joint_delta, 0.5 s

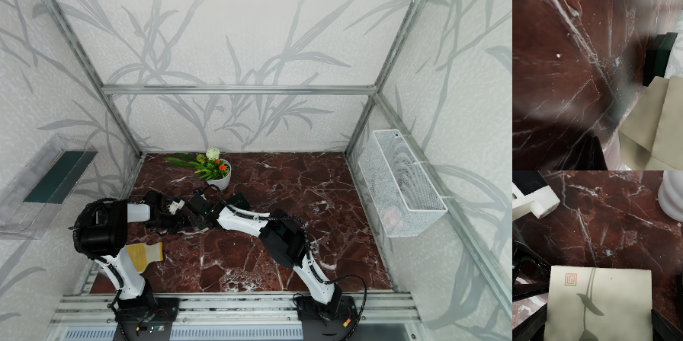R joints 58 127 99 -28 14 22, 327 142 64, 48 31 -82, 53 -85 -2, 87. L joints 7 109 48 -20 52 -11, 318 208 10, 19 -77 -61, 13 -59 80, 0. Camera -115 -59 905, 63 -1 -77, -1 -100 0

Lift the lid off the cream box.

R503528483520498499498 L486494493513495473500
